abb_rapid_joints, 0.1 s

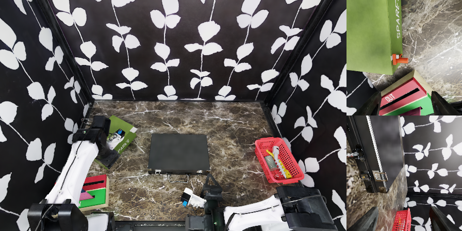R joints 90 86 33 -30 79 -1, 166 -100 121, 98 0 -20, 20 -11 97, 69. L joints 0 74 66 -69 -8 33, 253 330 165, 21 14 -97, -51 -83 -23, 69. Camera -114 51 893, 64 -1 -77, 0 -100 1
T_ROB_R: MoveAbsJ [90.3,85.6,32.6,-29.7,78.7,-0.8], vmax, fine, tool0;
T_ROB_R: g_MoveTo 68.7;
T_ROB_L: MoveAbsJ [-0.2,74.4,66.4,-69.0,-7.8,33.4], vmax, fine, tool0;
T_ROB_L: g_MoveTo 69.2;

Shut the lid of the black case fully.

T_ROB_R: MoveAbsJ [90.7,86.7,33.4,-39.3,78.4,3.4], vmax, fine, tool0;
T_ROB_R: g_MoveTo 69.5;
T_ROB_L: g_MoveTo 70.3;
